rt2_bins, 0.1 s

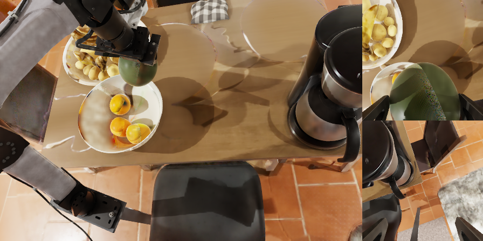R 282 -354 324, 49 0 -87, 2 -100 1, 92. L 358 237 228, 29 9 -95, 6 -100 -8, 91. Camera 45 -75 689, 35 29 -89, 33 -93 -17

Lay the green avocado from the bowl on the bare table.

0 128 128 128 128 128 128 0 137 121 127 130 128 119 37
